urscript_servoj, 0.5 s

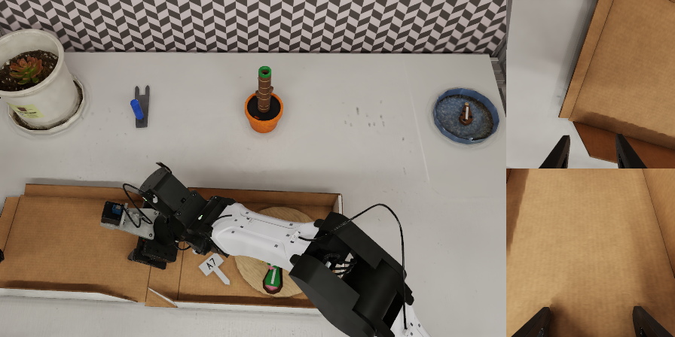R joints 56 135 96 -9 -20 -22, 282 215 16, 6 71 -71, 100 -8 0, 71. L joints 37 81 56 -57 5 18, 217 449 86, 16 1 -99, 32 -95 4, 41. Camera -1 -5 851, 46 1 -89, 1 -100 0
servoj([0.9733, 2.3616, 1.6759, -0.1626, -0.3485, -0.3860]) # right
rq_move(61) # right
servoj([0.6471, 1.4095, 0.9733, -0.9883, 0.0891, 0.3084]) # left
rq_move(142) # left

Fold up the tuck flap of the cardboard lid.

servoj([0.9745, 2.3670, 1.6885, -0.1917, -0.3451, -0.3916]) # right
rq_move(63) # right
servoj([0.7596, 1.5322, 0.9571, -0.8111, 0.1903, 0.7944]) # left
rq_move(156) # left
